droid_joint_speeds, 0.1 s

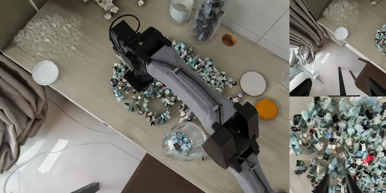R joints 40 142 135 -81 2 -3, 379 -2 64, 5 0 -100, 67 -75 3, 29. L joints 12 77 98 -83 8 10, 280 352 295, 46 -2 -89, 0 -100 3, 92. Camera 152 3 760, 25 0 -97, -4 -100 -1

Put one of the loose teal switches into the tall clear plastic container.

[0.00, 0.00, 0.02, -0.01, 0.00, -0.01, 0.70, 0.00, 0.00, 0.00, 0.00, 0.00, 0.00, 0.00]
